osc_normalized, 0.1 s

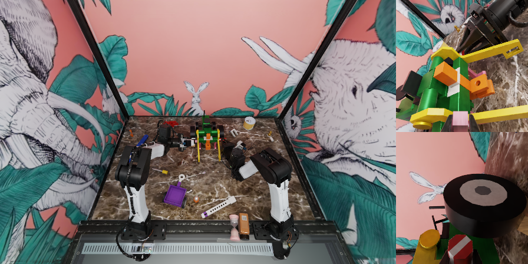R 465 -95 90, 96 27 -8, -8 0 -100, 18. L 428 78 130, 27 -93 -26, -76 -4 -64, 13. Camera -118 71 880, 63 -2 -77, 0 -100 2

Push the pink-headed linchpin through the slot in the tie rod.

[0.000, 0.000, 0.000, 0.000, 0.000, 0.000, 1.00, 0.004, 0.000, -0.009, 0.000, 0.000, 0.000, 1.00]
